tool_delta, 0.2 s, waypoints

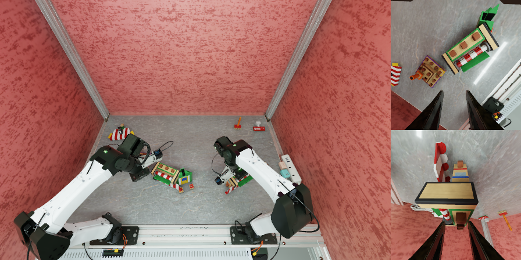R 219 749 365, 38 91 18, -51 4 86, 41. L -213 701 344, 17 94 30, 51 17 -84, 41. Camera 893, 1 77 63, 100 -1 0

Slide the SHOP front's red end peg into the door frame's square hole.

R500506498496500502499 L497499500500499500499
